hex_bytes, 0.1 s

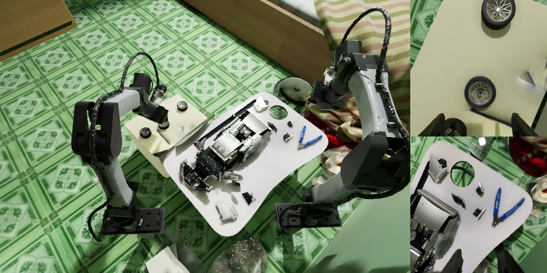R 355 639 503, -5 95 30, 94 14 -30, 42. L -215 807 585, 17 93 33, 90 -1 -44, 67. Camera 1121, -2 86 51, 100 3 0

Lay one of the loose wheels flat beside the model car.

8057FE7FA80B8028038BD7FE8047FC7FC7FF8094AD
